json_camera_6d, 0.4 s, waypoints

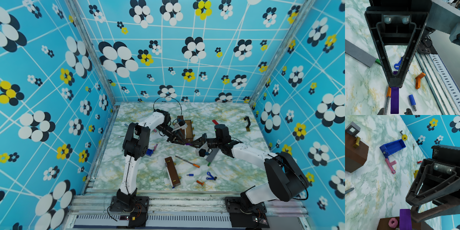R 112 168 814, -92 11 36, -22 -94 -25, 10. L 66 159 826, 81 58 -7, -31 33 -89, 19. Camera 883, -1 -64 -77
{"right": {"position": [0.112, 0.168, 0.814], "rotation": [-0.313, 0.311, -0.897, -0.215, -0.943, -0.252], "gripper": 0.010}, "left": {"position": [0.066, 0.159, 0.826], "rotation": [0.491, -0.749, -0.445, -0.308, 0.328, -0.893], "gripper": 0.019}}

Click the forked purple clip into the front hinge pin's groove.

{"right": {"position": [0.112, 0.168, 0.815], "rotation": [-0.314, 0.311, -0.897, -0.215, -0.943, -0.252], "gripper": 0.000}, "left": {"position": [0.055, 0.152, 0.829], "rotation": [0.499, -0.744, -0.444, -0.297, 0.335, -0.894], "gripper": 0.020}}
